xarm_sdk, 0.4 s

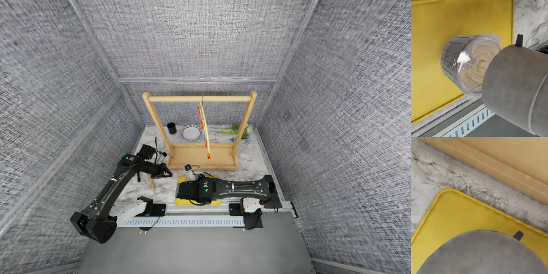R 108 19 224, 58 30 -75, 47 -88 1, 83. L 146 150 216, 0 -68 -74, -7 -73 68, 0. Camera -125 -58 892, 63 0 -77, -1 -100 -1
right.set_servo_cartesian([108.1, 18.5, 224.1, 179.1, -41.1, 28.6])
right.set_gripper_position(762)
left.set_servo_cartesian([146.4, 149.6, 216.0, 137.4, -2.7, -3.3])
left.set_gripper_position(0)

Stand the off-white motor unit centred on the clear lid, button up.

right.set_servo_cartesian([109.2, 15.5, 188.3, 178.7, -40.7, 29.0])
right.set_gripper_position(382)
left.set_gripper_position(4)
